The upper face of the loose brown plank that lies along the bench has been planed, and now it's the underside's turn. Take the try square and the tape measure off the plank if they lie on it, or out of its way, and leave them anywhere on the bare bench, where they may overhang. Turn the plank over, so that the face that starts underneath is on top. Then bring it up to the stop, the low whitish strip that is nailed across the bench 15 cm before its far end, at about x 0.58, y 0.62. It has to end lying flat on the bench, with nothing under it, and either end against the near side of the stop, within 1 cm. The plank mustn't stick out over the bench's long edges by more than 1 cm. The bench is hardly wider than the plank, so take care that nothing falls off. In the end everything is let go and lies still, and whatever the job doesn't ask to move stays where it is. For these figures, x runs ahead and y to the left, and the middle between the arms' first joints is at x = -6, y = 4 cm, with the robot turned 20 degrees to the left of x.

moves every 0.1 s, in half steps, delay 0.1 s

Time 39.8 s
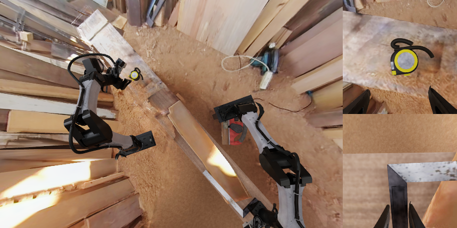C582 R585703143476595480437500578024 L417690322533586540578500437079

R471522506504514504490 L514504502501506496500
R472520504504512504490 L514504502501506496500
R473520506504512504490 L513504504501504496500
R473520506504512504490 L509504502
R473520506504512504490 L504504501
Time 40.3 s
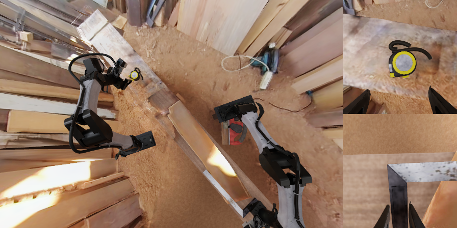C582 R584703143475595480438501578024 L418691322535585540577499436079

R473520506504512504490
R473520506504512504490
R473520506504512504490
R473520506504510504490
R473520506504510504490
R473520506506510503490
R476520506506508503490
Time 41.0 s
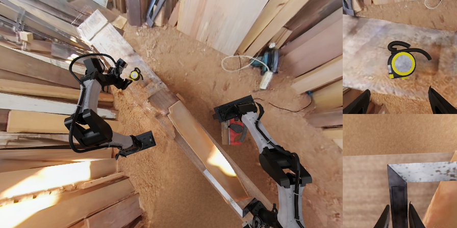C582 R584703143475595480439501579024 L418691322535585540576498435079

R476520506504508501490
R476520506506508503490
R476520506506508503490
R476520506506508503490
R476520506506508503490
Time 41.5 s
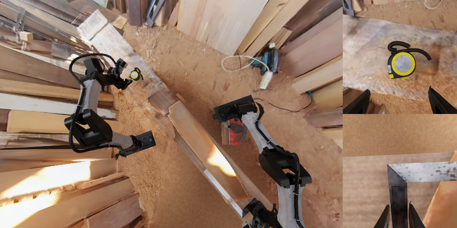C582 R584703143475595480439501579024 L418691322536585540576498435079

R476520506506506503490
R476520506504506501490
R476520508506506503490
R476520508506506503490
R476520508506506503490
R476520508506506503490
R476520508506506503490
R476520508506506503490
R479518508506506503490
R485518508506504503490
R491516508
R491516508
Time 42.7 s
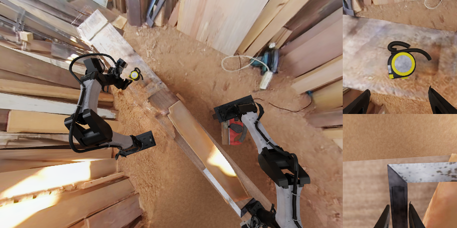C582 R582704143474595480441501581024 L418691322536585540576498435079

R491516508
R492516506
R491516508
R492516506
R492516506
R492512506
R492506506
R493494505
R495482503
R500466500501500501490
R505450494497496500490
R514444491493484499490
R518436486489470501490
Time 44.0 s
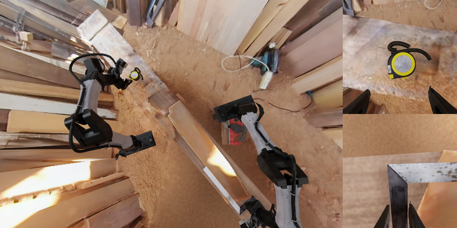C582 R581704146474596487441495581024 L418691322536585540576498435079

R526438491489448501490
R534436498492430500490
R543432503493416499490
R547434504493406499490
R547434510494402500490
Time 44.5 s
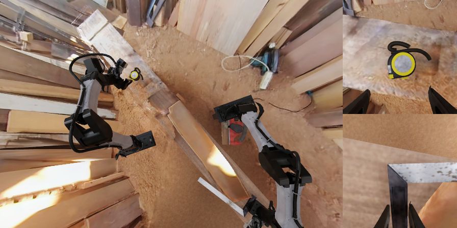C582 R585704145481596480420497560024 L418691322536585540576498435079

R547434513494398500490
R547436513493398502490
R547434510490396502490
R548432506489398501490
R549428499484398497490
